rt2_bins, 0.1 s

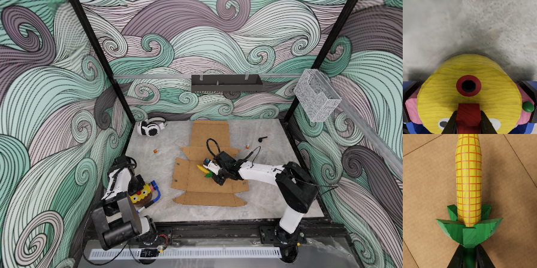R 278 -6 40, 25 39 -88, 84 -54 0, 14. L 194 397 60, 6 5 -100, 59 -81 -1, 22. Camera -128 62 890, 65 0 -76, -1 -100 -1

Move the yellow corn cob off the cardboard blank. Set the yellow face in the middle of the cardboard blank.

0 127 118 134 128 128 125 255 127 128 133 127 129 128 255
